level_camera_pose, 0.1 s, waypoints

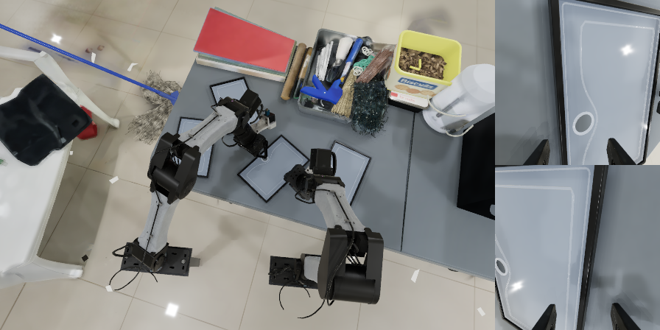R 159 877 271, -27 90 35, 69 44 -58, 48. L 52 867 368, 46 86 -20, 60 -47 -65, 49. Camera 902, 1 94 35, 100 -1 0
R540719318473590535569544442048 L513717342546586480560453435049

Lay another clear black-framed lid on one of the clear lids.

R540711314468590530571544445048 L515707342547586480559453435049
